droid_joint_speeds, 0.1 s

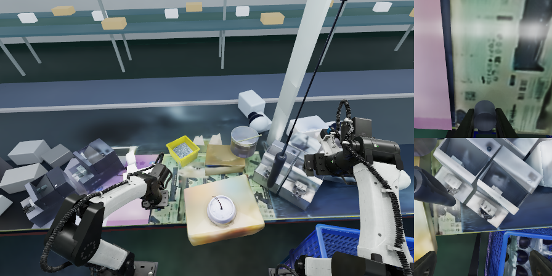R joints -12 77 98 -84 -5 -12, 273 -353 305, 46 -1 -89, 1 -100 1, 94. L joints -19 85 47 -46 -5 -25, 245 239 44, 14 4 -99, 11 -99 -2, 22. Camera -129 -4 849, 70 5 -71, 5 -100 -2

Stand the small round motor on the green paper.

[0.00, 0.00, 0.00, 0.00, 0.00, 0.00, 0.00, 0.01, 0.08, -0.06, 0.14, 0.02, -0.01, 0.88]
